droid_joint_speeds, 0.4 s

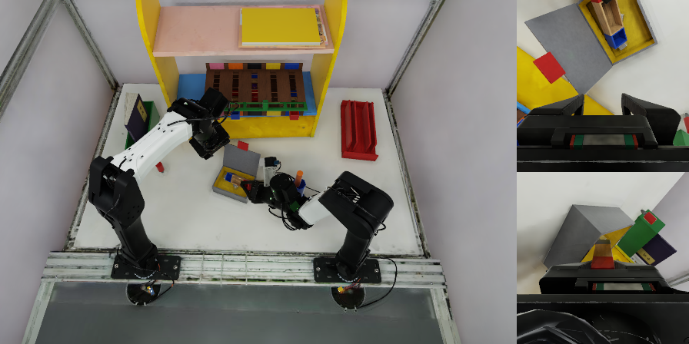R joints 49 100 25 52 -5 46, 262 9 65, 55 74 -38, -36 63 69, 24. L joints -31 101 93 -65 0 -69, 330 100 173, 25 -14 -96, -58 77 -26, 45. Camera -198 -24 969, 49 -1 -87, 1 -100 1

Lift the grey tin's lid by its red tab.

[-0.02, -0.25, 0.03, -0.28, -0.03, 1.09, 0.80, 0.00, 0.00, 0.00, 0.00, 0.00, 0.00, 0.51]
